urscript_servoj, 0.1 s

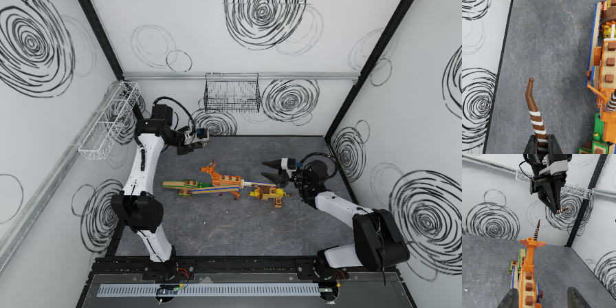R joints 13 82 38 53 -64 -6, 301 -73 277, 21 98 7, 94 -22 26, 40. L joints -2 103 116 -74 38 81, 399 189 304, 36 -64 -68, -91 -8 -40, 10. Camera -126 65 886, 64 -1 -77, 0 -100 1
servoj([0.2353, 1.4243, 0.6690, 0.9274, -1.1094, -0.1073]) # right
rq_move(144) # right
servoj([-0.0313, 1.8048, 2.0260, -1.2901, 0.6709, 1.4191]) # left
rq_move(229) # left

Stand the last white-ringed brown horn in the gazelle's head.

servoj([0.2411, 1.4194, 0.6555, 0.9042, -1.1040, -0.1101]) # right
rq_move(140) # right
servoj([-0.0783, 1.6814, 2.0471, -1.3766, 0.8131, 1.5657]) # left
rq_move(255) # left
